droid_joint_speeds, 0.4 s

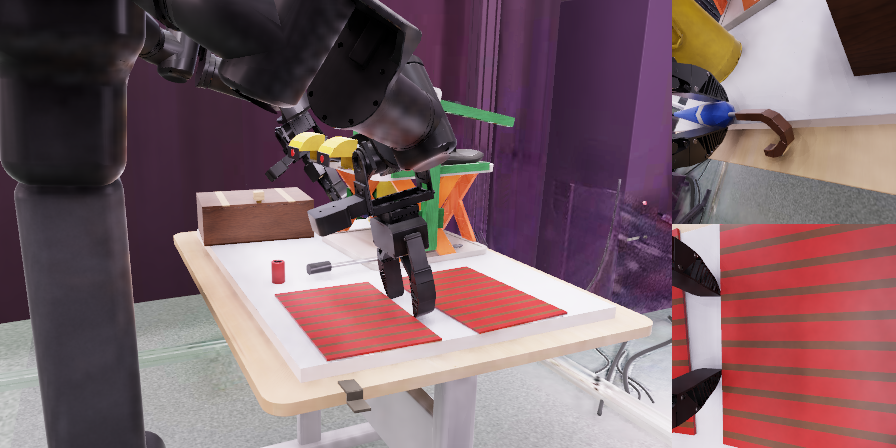R joints -49 -50 69 -92 59 -42 59, 417 -233 2, 18 0 -98, 3 100 0, 76. L joints -59 47 -65 -49 -99 -44 16, 577 367 19, 46 -36 -81, 8 93 -36, 27. Camera 0 -954 336, 37 90 -24, 92 -38 0

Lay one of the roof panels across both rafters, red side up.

[0.10, -0.11, -0.01, -0.21, -0.01, 0.11, 0.05, 0.21, 0.00, -0.01, 0.00, 0.00, 0.01, -0.01, 0.00, 1.00]
